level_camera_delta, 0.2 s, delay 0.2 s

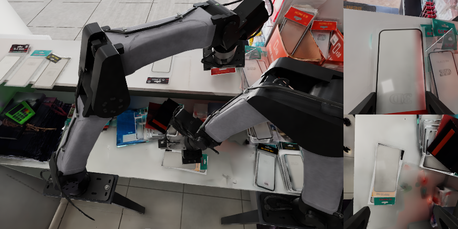R 24 637 266, -22 94 26, -4 -27 96, 91. L 149 397 454, 22 81 55, 98 -18 -13, 70. Camera 804, -4 84 54, 100 5 0

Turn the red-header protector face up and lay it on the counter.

R496558496475521482501 L486554494508498524495
